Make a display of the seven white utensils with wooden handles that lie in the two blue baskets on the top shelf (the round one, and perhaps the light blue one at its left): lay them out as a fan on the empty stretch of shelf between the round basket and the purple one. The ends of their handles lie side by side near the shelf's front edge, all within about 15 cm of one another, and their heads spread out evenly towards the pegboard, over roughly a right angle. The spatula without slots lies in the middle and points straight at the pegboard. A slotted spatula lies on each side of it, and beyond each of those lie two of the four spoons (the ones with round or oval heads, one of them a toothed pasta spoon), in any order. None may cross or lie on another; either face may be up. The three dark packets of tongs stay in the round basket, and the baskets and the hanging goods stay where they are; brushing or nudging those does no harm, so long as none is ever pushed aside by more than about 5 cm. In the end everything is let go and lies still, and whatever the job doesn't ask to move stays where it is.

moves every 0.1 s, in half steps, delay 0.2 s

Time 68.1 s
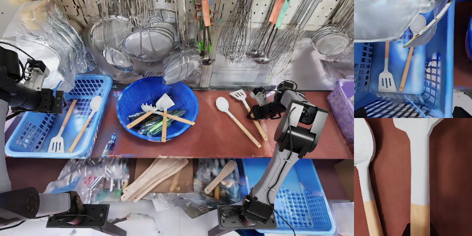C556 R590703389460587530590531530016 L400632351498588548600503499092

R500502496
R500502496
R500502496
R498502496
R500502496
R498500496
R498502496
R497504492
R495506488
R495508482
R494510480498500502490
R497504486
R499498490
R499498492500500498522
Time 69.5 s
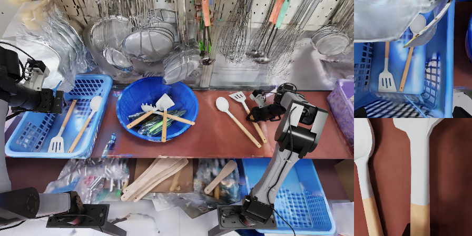C556 R589704388458586529589533530016 L400632351498588548600503499092

R499498492500500498522
R499498492500500498518
R507504489497502492500
R509506489497502490500
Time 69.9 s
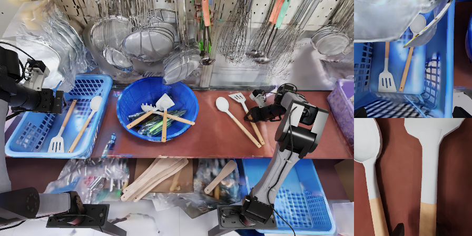C556 R588703388455584530588536531035 L400632351498588548600503499092

R509506487495502492500
R509492487497502490500
R507478487497502490500
R507442487497502490500
R507406487499502490500
R468406475497504488500
R429416466497508486500
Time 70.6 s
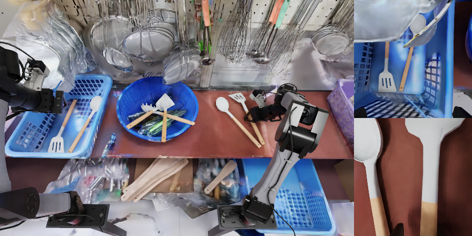C556 R588703387455584529588537530036 L400632351498588548600503499092

R394434450493512485500
R369452448489512487500
R378448456491516485500
R397436464497522482500
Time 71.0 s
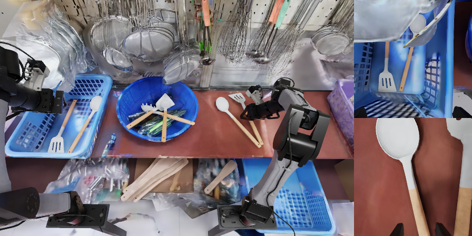C556 R576692381457586527589535529036 L400632351498588548600503499092

R409420467501524482500
R411414467503526482500
R413412461501526482500
R414414455497526482500
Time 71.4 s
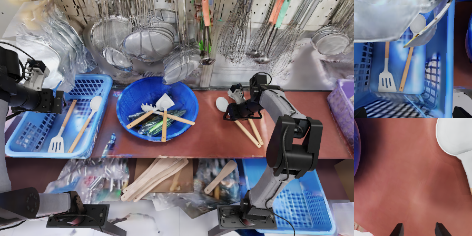C556 R556683376462589525591532526036 L400632351498588548600503499092

R416412455497528482500
R419404460503528484500
R415404465507530483500
R413408465507530483500
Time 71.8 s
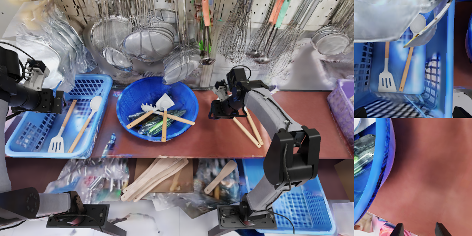C556 R540674370467591524593528522036 L400632351498588548600503499092

R407424471507532481500
R404444478507532481500
R402480484502534478500
R403510488500536476500
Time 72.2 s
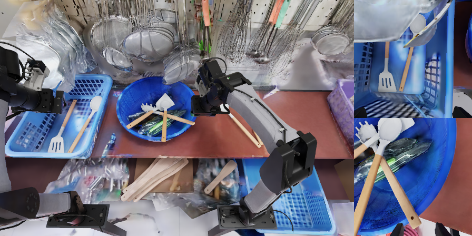C556 R517659364471592528595524518036 L400632351498588548600503499092

R417528493502536476500
R429530496506534479500
R452532498509532481500
R460532501509530483500
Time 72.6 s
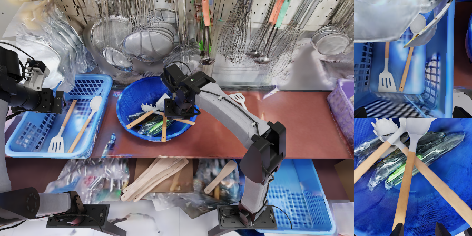C556 R499661360479594526598518512036 L400632351498588548600503499092

R482516505511524487500
R497500510511518489500
R509486513513514491500
R511482515513512493500
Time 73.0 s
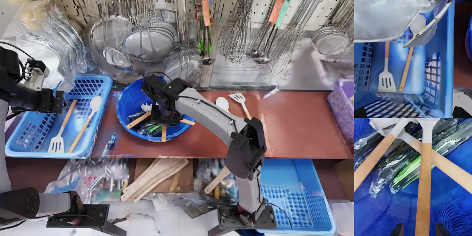C556 R489669358488596525599512502036 L400632351498588548600503499092

R511486513513510491500
R511490511511508491500
R511490511511508491500
R511490509511508491500
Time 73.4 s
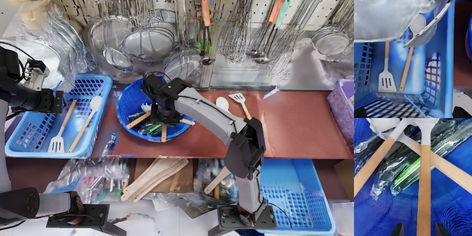C556 R489669359488596526599512500036 L400632351498588548600503499092

R511490509511508491500
R511490511511508491500
R511490509511506491500
R511490509511506491500
R511490509511506491500
R511490509511506491500
R511490509511506491500
R509490509509506493500
R507490507508504495500
R504492506506504498500
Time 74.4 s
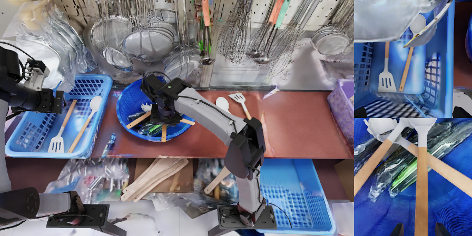C556 R489668359490596527599511499036 L400632351498588548600503499092

R504494504504502498500
R502496502
R502496502
R502496502
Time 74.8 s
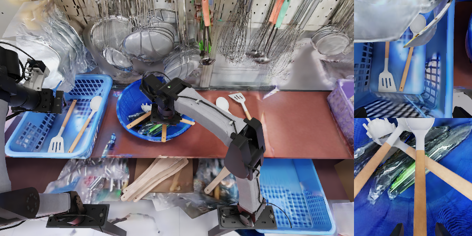C556 R490668360491595529600510498036 L400632351498588548600503499092

R502496502
R502496502
R502496502
R500496500
R500496500
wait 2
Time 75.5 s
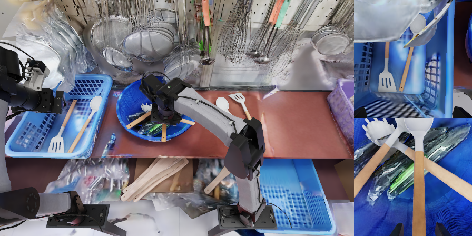C556 R490668360492595530600509497036 L400632351498588548600503499092

hold
R498508506
R499522510502502500500
R497538516
R500554520500504500500
R498560522
R498558524
R498546520
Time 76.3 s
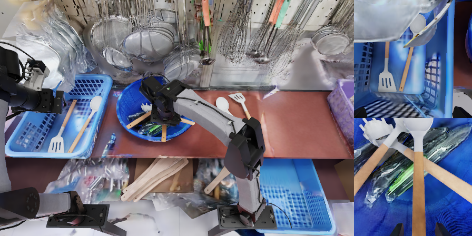C556 R490670360493595530600508497036 L400632351498588548600503499092

R499534516
R501526516500502502464
R503524514500502500464
R505524512500502500485
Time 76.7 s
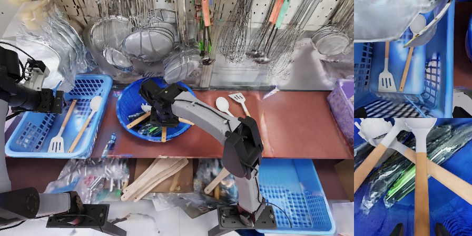C556 R489674361493595531600508497026 L400632351498588548600503499092

R505524512498502500485
R505524512498502500485
R507508509
R509492507
R524462498506490503490
R537434491515480507490
R564410473519470510490
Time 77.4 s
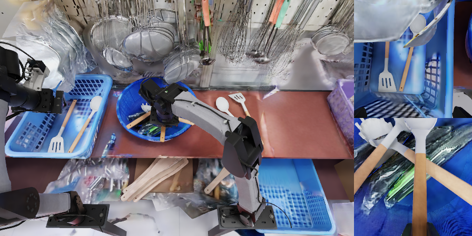C556 R489674361493595531600508497017 L400632351498588548600503499092

R581386461525462516490
R575392464526464518490
R562416469524466518490
R531456485515474513490
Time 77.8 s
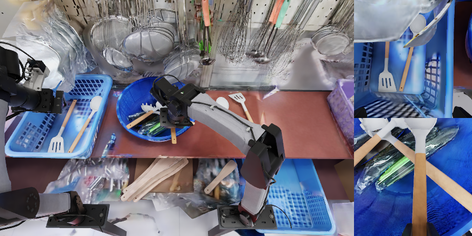C556 R500664355489593534599509509017 L400632351498588548600503499092

R508486497509482509490
R493498507504488506490
R493502509502492506490
R493500509502494506490
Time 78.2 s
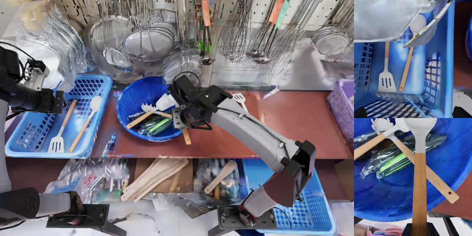C556 R506656351482591539598511519017 L400632351498588548600503499092

R493500509502494506490
R493500509502496506490
R493500509503496508490
R493500509503496508490
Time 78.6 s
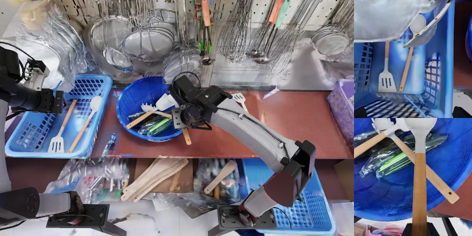C556 R506656351482591538597510520017 L400632351498588548600503499092

R493500509503496508490
R493500509503496508490
R493500509503496508490
R495500508502496506490
R495496506502498506490
R496494504
R496494504
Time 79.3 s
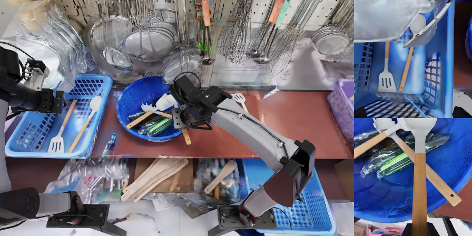C556 R506657352481590538597512522017 L400632351498588548600503499092

R498494502
R498494502
R498494502
R498494502
R498494502
R498494502
R498494502
R500496502
R500496502
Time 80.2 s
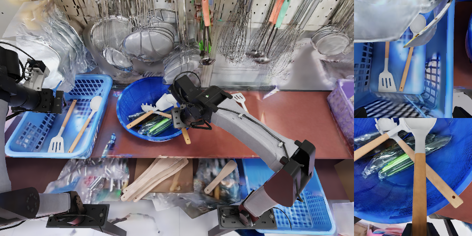C556 R506657352480590538597513522017 L400632351498588548600503499092

hold
hold
hold
R515494493504496500490
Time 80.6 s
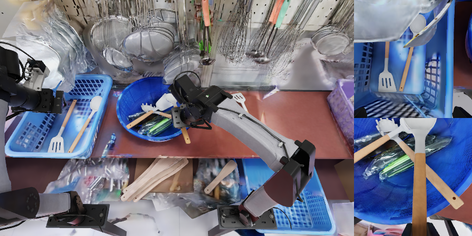C556 R505657352479590539597513522017 L400632351498588548600503499092

R531492487506492500490
R562486477510486501490
R584474471514480505490
R600468472521474506490
R605468477525468506490
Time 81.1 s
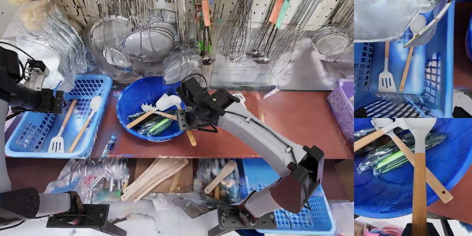C556 R512657350478589539596512525017 L400632351498588548600503499092

R600480492524468504490
R591492503524466502490
R582506519522468502490
R577514530520468502490
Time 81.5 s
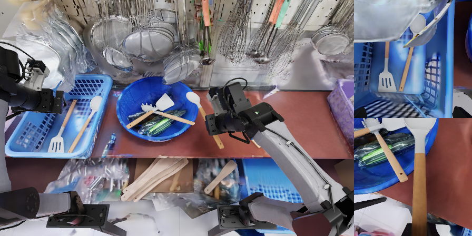C556 R533653347474584547594511533017 L400632351498588548600503499092

R574522542520468502490
R570528548522468504490
R563546553522464504490
R559564555520462502490
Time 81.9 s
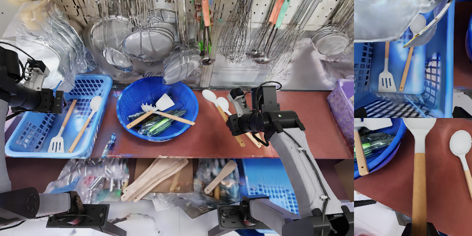C556 R550657351472581551592508537017 L400632351498588548600503499092

R546582550516458503490
R538590545518456501490
R523598536518454501490
R517602531516454501490
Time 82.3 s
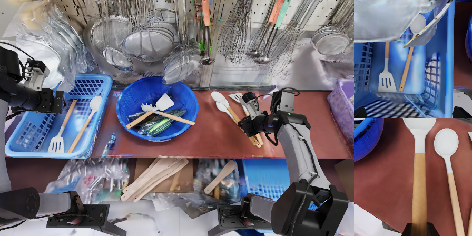C556 R566670359467579552588506548017 L400632351498588548600503499092

R508594523514456501490
R506586522514460503490
R499572516514466503490
R495566510510470505490
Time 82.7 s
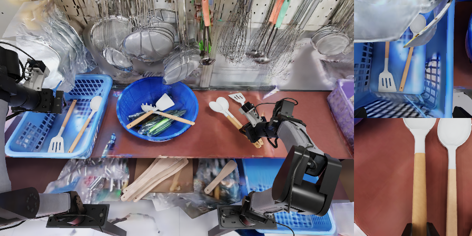C556 R572687362460578547578502562017 L400632351498588548600503499092

R488552505509478507490
R482542501505484510490
R480536498503490512490
R480536496501492512490
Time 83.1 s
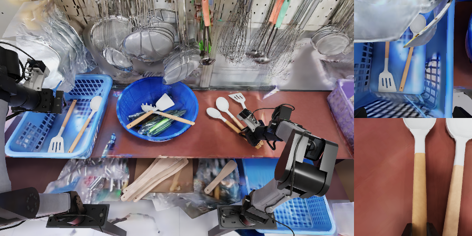C556 R574697364457578546571498570017 L400632351498588548600503499092

R479528494499494512490
R479520494497496514490
R482508495497496514490
R482504495497498514490
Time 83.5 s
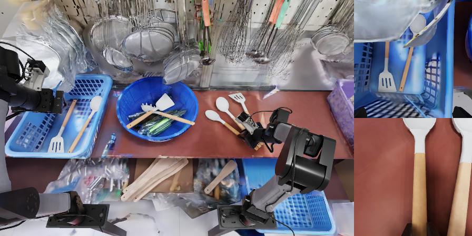C556 R574702364456577547569495572017 L400632351498588548600503499092

R479504494495498514490
R479506492495498514490
R479506492495498514490
R479506492495498514490
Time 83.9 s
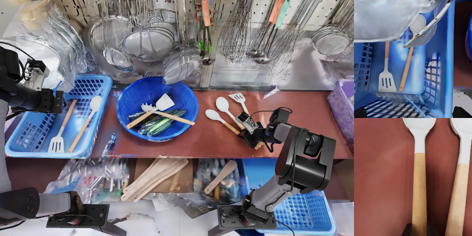C556 R574702365457577548569494572017 L400632351498588548600503499092

R479506490493498515490
R479506490493498515490
R479506490493498515490
R479506490493498515490
R479506490493498515490
R479506490493498515490
R481506490493498513490
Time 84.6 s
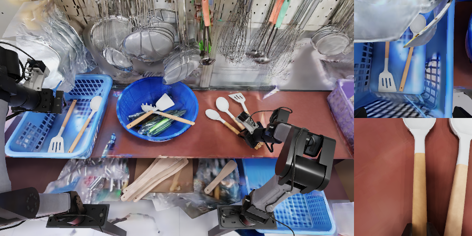C556 R574701365457576548569493572017 L400632351498588548600503499092

R483506489493498511490
R487504491495500508490
R489504491495500506490
R491504491495500506490
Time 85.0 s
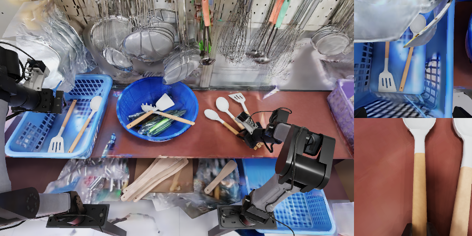C556 R573702365454575547568496573017 L400632351498588548600503499092

R491506491494500504490
R493506491494500504490
R493506491494500504490
R493506491494500504490
R493506491494500504490
R493506491494500504490
R493506491494500504490
R493506493494500504490
R496504494
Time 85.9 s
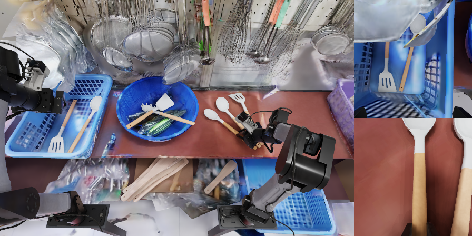C556 R572702365453574547568496573017 L400632351498588548600503499092

R496502494
R496504494
R496504494
R496502494
R496504494
R496504494
R496502494
R496502494
R496504494
R498502496
R495506490494502502490
R493508487492502503490
R493508487492502503490
R493508487492502503490
R495508486492502503521
R495508486492502503521
R497506488494502502517
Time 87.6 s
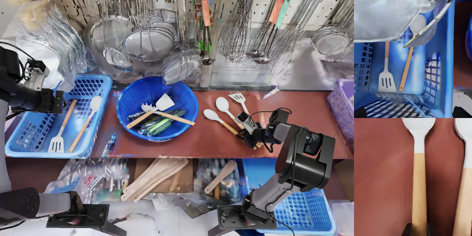C556 R572702365452574547568498573018 L400632351498588548600503499092

R497504492
R500504494
R500504496
R502488498
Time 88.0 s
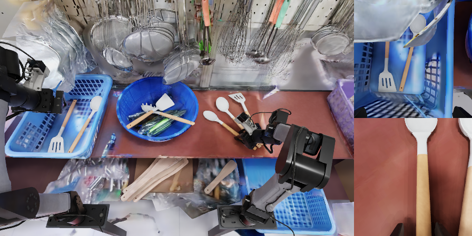C556 R571702363451574546568500573036 L400632351498588548600503499092

R502474498502502498500
R502436500
R504398504504502496500
R487380511500510498500
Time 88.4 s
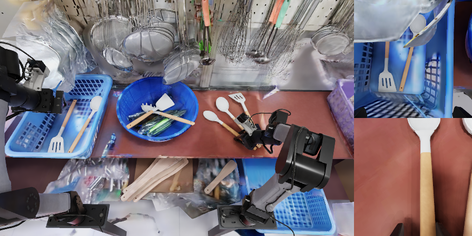C556 R571702362450575544568503573036 L400632351498588548600503499092

R467384517494518500500
R444410507484526503500
R434430503476532506500
R440434507476538504500
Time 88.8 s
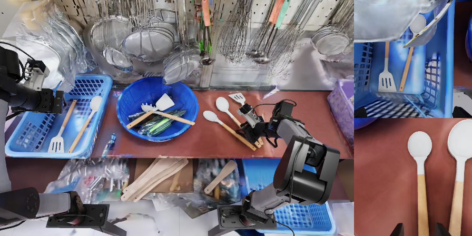C556 R567687364450574546571504570036 L400632351498588548600503499092

R447430514478544502500
R447426518482546499500
R445426519484546501500
R443426519484548501500
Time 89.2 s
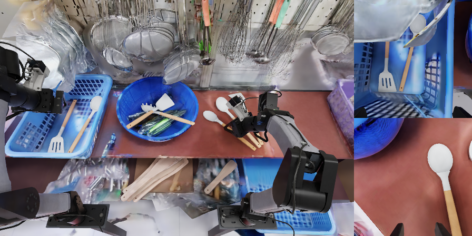C556 R555681363450577540577517561036 L400632351498588548600503499092

R443424519484550501500
R440422521486552501500
R440424521488552501500
R437432519488554503500
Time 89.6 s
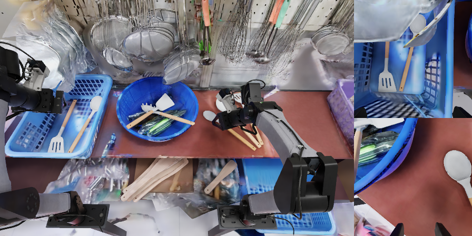C556 R540672363454580537585529543036 L400632351498588548600503499092

R437438519486554503500
R434450521484556503500
R430454524484558503500
R428460522486558503500
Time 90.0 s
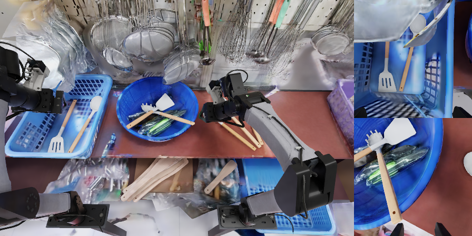C556 R526663363457582537590536524036 L400632351498588548600503499092

R426464522488560503500
R424476524488562503500
R420486527488562505500
R414500529488564505500
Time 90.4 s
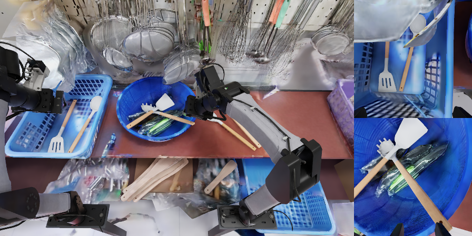C556 R512659363460585535591541503036 L400632351498588548600503499092

R410510531491564507500
R406522534493566507500
R405528538493566507500
R411530541495562508500
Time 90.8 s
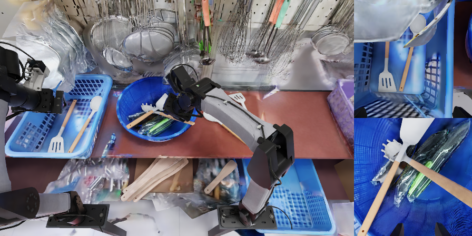C556 R493663364466589531586543473036 L400632351498588548600503499092

R419528545497558508500
R431522544498554506500
R435516545502548506500
R461504535506536502500
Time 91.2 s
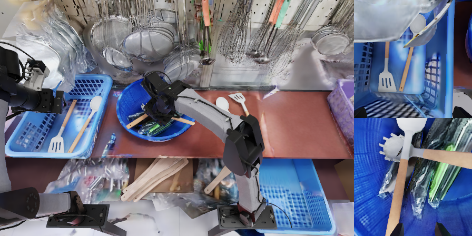C556 R477671366470591529575542448036 L400632351498588548600503499092

R486496525510524497500
R504486522512516495500
R506480524514512495500
R504480524516508495500
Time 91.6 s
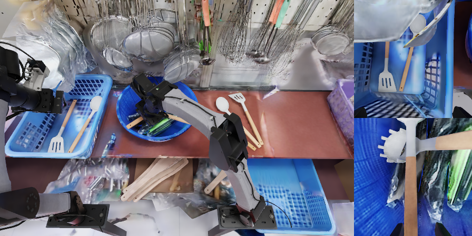C556 R470675369471591529565541436036 L400632351498588548600503499092

R504482524516508495500
R504482522515506493500
R504482522515506493500
R504482524515506493500
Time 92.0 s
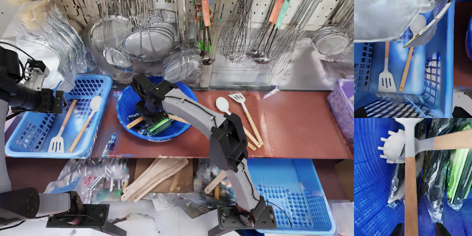C556 R470675369471591529564541435036 L400632351498588548600503499092

R504484524515506493500
R504486524515506493500
R506488522515506493500
R504488522515506493500
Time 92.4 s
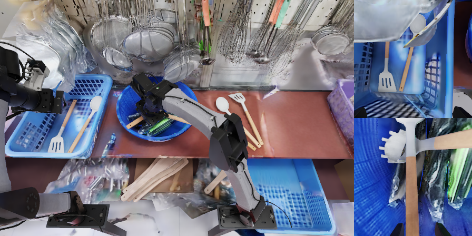C556 R470674369471591529564541435036 L400632351498588548600503499092

R504488522515506493500
R504488522515506493500
R506488522515506493500
R504488522515506493500
R504488520514504495500
R502488520514504495500
R501488518514504495500
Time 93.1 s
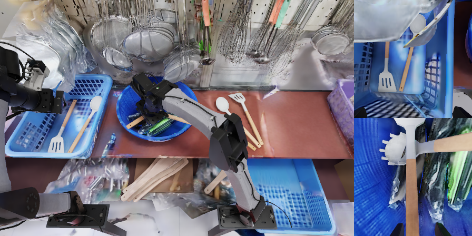C556 R470674369472591530563541434036 L400632351498588548600503499092

R501488518514504495500
R501488518514504495500
R499488518514504495500
R499488518512504495500
R499488516512502497500
